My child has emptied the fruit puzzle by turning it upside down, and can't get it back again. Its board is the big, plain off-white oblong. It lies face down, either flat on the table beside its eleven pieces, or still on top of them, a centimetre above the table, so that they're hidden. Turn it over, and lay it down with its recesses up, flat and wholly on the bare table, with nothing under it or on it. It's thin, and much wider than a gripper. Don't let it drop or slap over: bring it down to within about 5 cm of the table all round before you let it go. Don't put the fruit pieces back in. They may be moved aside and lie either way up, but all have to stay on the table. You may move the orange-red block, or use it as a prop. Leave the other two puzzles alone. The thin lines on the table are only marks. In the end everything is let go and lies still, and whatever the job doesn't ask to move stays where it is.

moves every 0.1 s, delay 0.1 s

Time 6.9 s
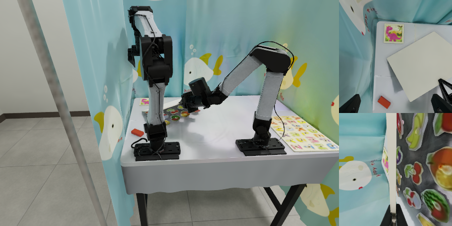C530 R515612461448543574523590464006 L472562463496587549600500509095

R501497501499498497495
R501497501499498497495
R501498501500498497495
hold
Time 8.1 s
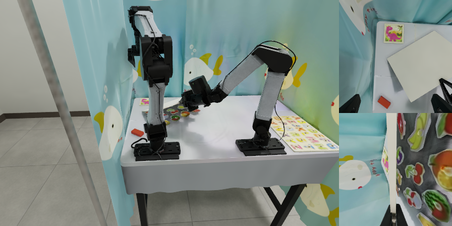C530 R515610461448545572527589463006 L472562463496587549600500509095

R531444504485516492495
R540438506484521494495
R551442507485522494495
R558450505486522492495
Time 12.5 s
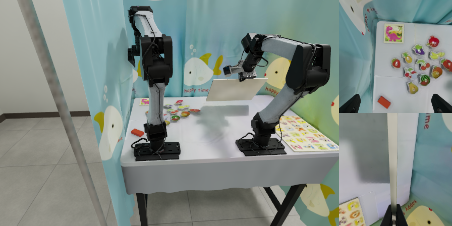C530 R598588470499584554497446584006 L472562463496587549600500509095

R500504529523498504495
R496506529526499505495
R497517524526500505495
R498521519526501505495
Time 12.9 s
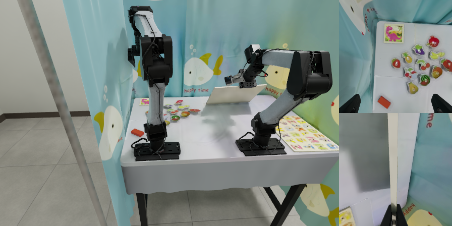C530 R598597473496576565495435575006 L472562463496587549600500509095

R499527515524502504495
R500523511520502504495
R500528505515503504495
R501531501514503504495
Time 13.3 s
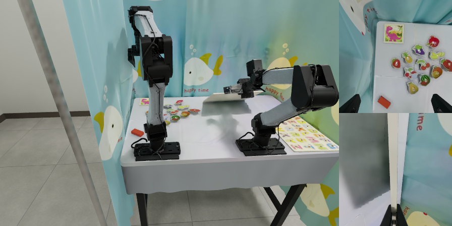C530 R598604474494562579495421561006 L472562463496587549600500509095

R501527500510503503495
R502533495505503503509
R502540493501503502500
R503541491498503502500
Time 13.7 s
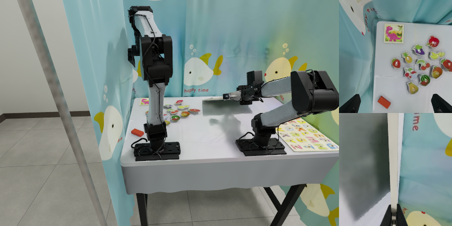C530 R598611474493551586496414551006 L472562463496587549600500509095

R503542493497503502514
R503540497497503502500
R501533501498503503496
R500508513506503504490
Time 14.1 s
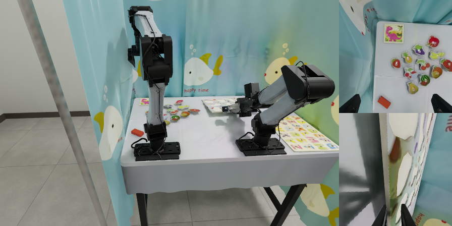C530 R599634467494566575493425565014 L472562463496587549600500509095

R499488518510504505504
R500487512507504505510
R501487501502504504515
R501488493498504504511
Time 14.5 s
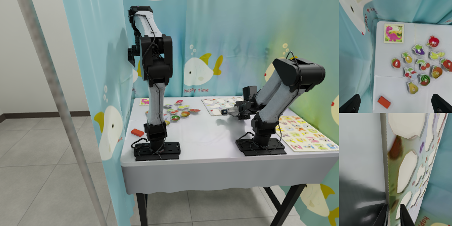C530 R599633470495563577493423563022 L472562463496587549600500509095

R501479489491504504514
R502475487483504503509
R501464493477504503515
R500462495472504502511
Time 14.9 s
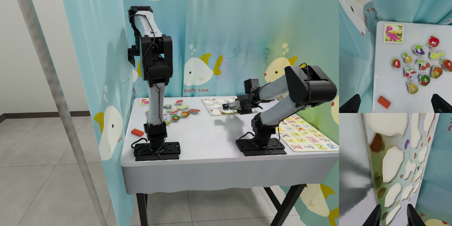C530 R599620470495568573493427568041 L472562463496587549600500509095

R500463496471504502519
R500466496471505502514
R501485491478505502507
R501497488486505502500
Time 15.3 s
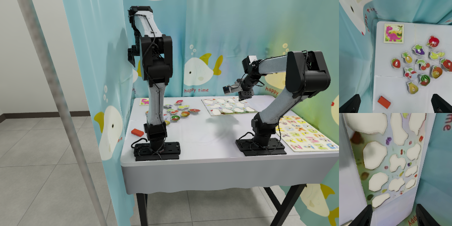C530 R598606473496582557492443582059 L472562463496587549600500509095

R501509487491505503500
R500508493495505503500
R500503500499505503500
R500501504501505503500
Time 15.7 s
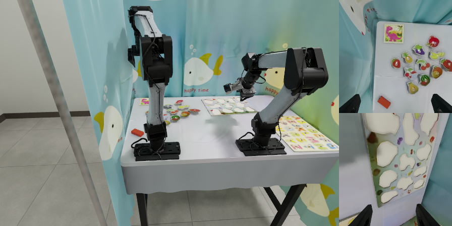C530 R599606469497588548491452587059 L472562463496587549600500509095

R500501505501505503500
R500500505501504502500
R500499504502503502500
R500498504
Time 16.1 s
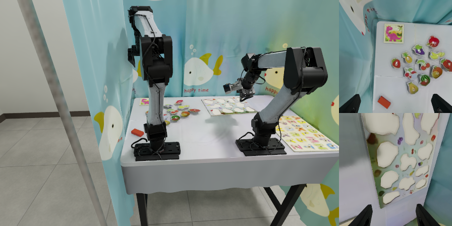C530 R599607469497588547496453588059 L472562463496587549600500509095

R500498503
hold
hold
hold
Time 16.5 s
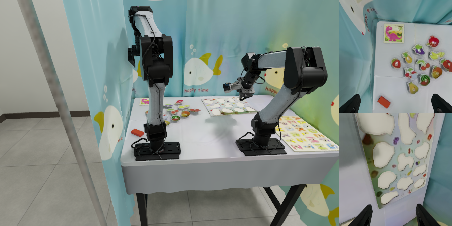C530 R599607470497587549497451587059 L472562463496587549600500509095

hold
hold
hold
hold
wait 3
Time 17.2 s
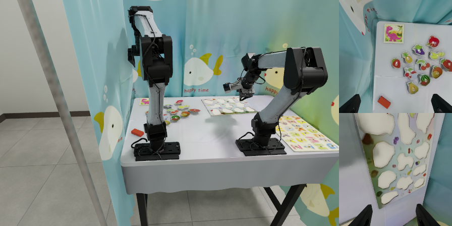C530 R599607470497587549497451587059 L472562463496587549600500509095

hold
hold
hold
hold
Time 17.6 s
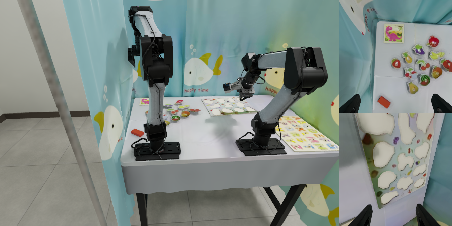C530 R599607470497587549497451587059 L472562463496587549600500509095

hold
hold
hold
hold
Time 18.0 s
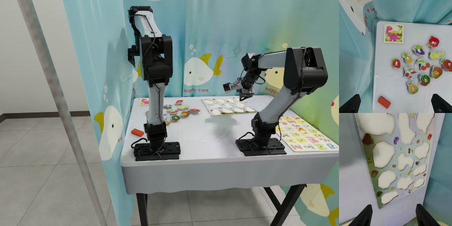C530 R599607470497587549497451587059 L472562463496587549600500509095

done
